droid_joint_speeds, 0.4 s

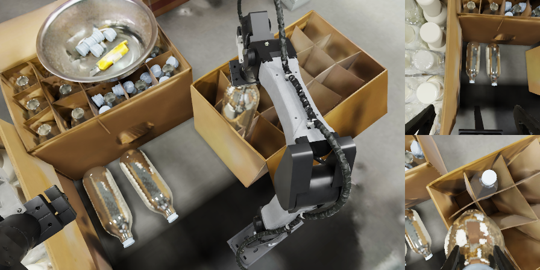R joints -25 96 86 -54 1 0, 367 -341 496, 39 -20 -90, -42 -91 2, 39. L joints 13 77 99 -84 7 10, 274 215 626, 48 -1 -87, 2 -100 2, 93. Camera 58 6 1127, 33 -22 -92, -56 -83 0

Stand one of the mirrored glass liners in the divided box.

[0.00, 0.00, -0.46, 0.47, 0.00, 0.00, 0.69, 0.00, 0.00, 0.00, 0.00, 0.00, 0.00, 0.00]
